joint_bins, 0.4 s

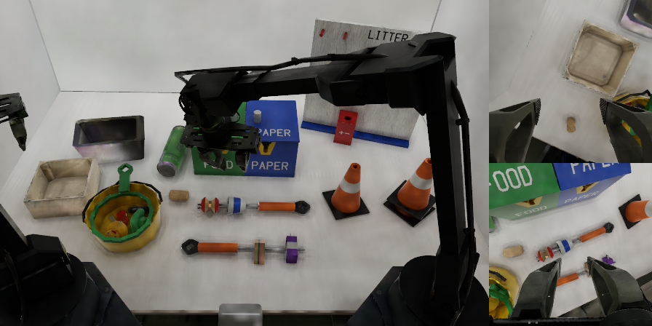R joints 54 24 1 -19 72 79, 294 23 149, 18 -25 -95, -31 -93 19, 41. L joints 34 -7 31 -3 58 6, 272 466 211, 13 6 -99, 47 -88 1, 66. Camera -257 -6 697, 72 1 -70, 1 -100 0

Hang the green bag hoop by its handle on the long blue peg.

138 147 98 132 131 114 155 128 128 128 128 128 128 255
